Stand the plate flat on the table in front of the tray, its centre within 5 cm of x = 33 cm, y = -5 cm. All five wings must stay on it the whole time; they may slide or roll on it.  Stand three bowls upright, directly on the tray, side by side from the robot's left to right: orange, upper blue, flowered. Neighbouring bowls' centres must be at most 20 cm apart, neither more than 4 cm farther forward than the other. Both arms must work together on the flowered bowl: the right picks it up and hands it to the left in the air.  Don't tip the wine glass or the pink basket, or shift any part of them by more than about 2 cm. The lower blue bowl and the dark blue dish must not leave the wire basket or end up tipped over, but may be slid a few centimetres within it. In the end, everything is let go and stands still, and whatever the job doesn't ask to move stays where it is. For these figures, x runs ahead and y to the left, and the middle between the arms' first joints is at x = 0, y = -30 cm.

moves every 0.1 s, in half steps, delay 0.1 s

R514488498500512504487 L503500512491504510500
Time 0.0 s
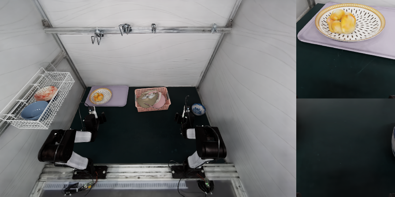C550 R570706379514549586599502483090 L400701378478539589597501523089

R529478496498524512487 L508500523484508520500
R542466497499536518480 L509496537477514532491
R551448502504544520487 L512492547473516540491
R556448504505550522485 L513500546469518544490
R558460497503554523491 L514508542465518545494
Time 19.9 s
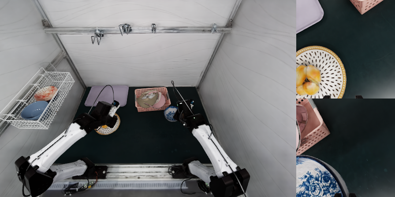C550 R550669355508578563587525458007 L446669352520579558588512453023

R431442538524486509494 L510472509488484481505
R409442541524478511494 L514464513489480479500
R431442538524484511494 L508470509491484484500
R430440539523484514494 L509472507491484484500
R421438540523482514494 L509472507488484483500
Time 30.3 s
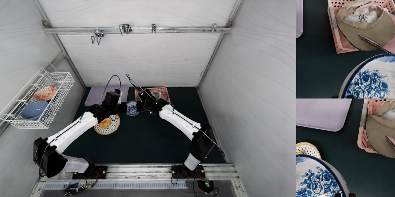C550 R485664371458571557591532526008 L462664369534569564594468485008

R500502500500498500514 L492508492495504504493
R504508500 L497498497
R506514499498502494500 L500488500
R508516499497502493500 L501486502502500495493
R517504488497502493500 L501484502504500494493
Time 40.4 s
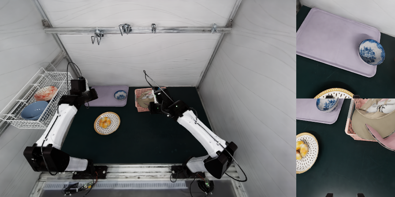C550 R504651359457571556590533527023 L408648383493565576595482524019

L460396371504500520500
L462394370505500522500
L463400368502500521500
L463408368501498522500
L458416366498494520500
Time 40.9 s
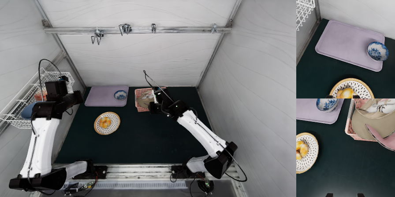C550 R504651359457571556590533527023 L400627362485558580596489526019

L455424365495492519500
L450446378492486517500
L454466391489484511500
L459484404488484507500
L478496429489492505500
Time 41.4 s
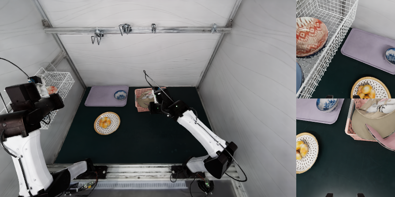C550 R504651359457571556590533527023 L387610341469554578592497539019

L475498437490488502500
L467500438489484500500
L461496439492480501500
L465498443494480501500
L474504455493484499500
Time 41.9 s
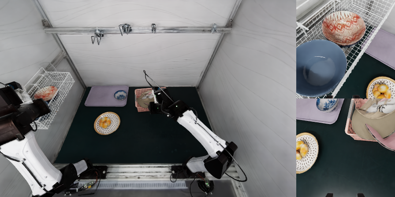C550 R504651359457571556590533527023 L377608329454557568583499556019

L475506461493484499500
L485504470496488500500
L491502473496492502500
L493500475496492502500
L496498476497494503500
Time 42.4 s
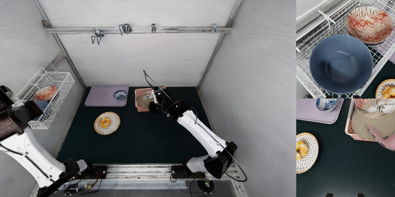C550 R504651359457571556590533527023 L369610324447561559574499567019

L499496477499494503500
L498496479499494503500
L498496479499494503500
L496498480497494503500
L501498482
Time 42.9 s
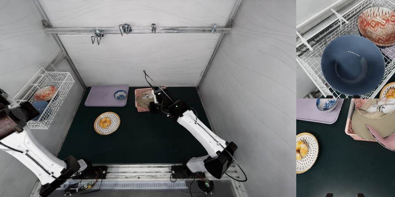C550 R504651359457571556590533527023 L366610322444562555570500572019

L506496484
L512496486
L512494486
L512494488
L512494488
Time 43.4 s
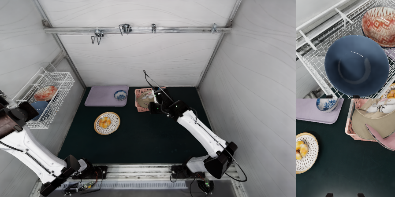C550 R504651359457571556590533527023 L365611322443562554569500573019

L512496488
L512496488
L512496488
L512496488
L512496488
L511496489
L509496490
L506498493
